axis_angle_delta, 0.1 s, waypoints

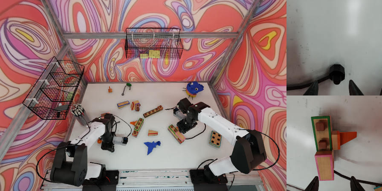R 241 -186 110, 5 4 -100, 50 -87 -1, 46. L 162 260 41, -14 -7 -99, -99 1 14, 45. Camera -116 69 891, 63 -1 -78, -1 -100 0

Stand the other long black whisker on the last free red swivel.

right rotation: -0.68 0.55 -0.49 0.8; gripper: 4.6
left position: -0.6 -0.4 -0.7; rotation: -0.12 0.94 -0.32 1.6; gripper: 4.6
